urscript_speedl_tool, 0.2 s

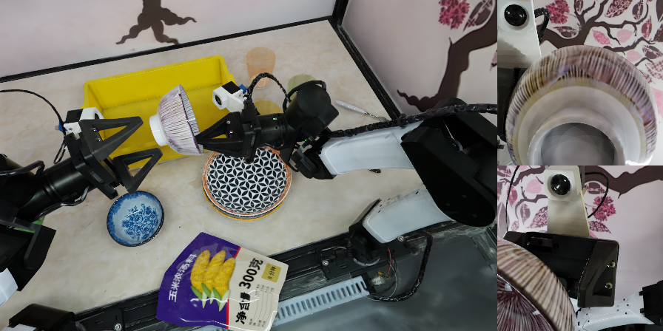R -77 460 314, -96 -13 -26, -12 99 -5, 3. L -160 413 279, 85 -8 52, -10 -100 1, 76. Camera 711, 0 87 50, 100 0 0

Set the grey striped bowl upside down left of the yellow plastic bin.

speedl(in_tool([0.000, 0.000, 0.000, 0.00, 0.00, 0.00]), a=5) # right
rq_move(255) # right
speedl(in_tool([-0.006, -0.008, 0.033, -0.03, -0.01, -0.02]), a=5) # left
rq_move(46) # left
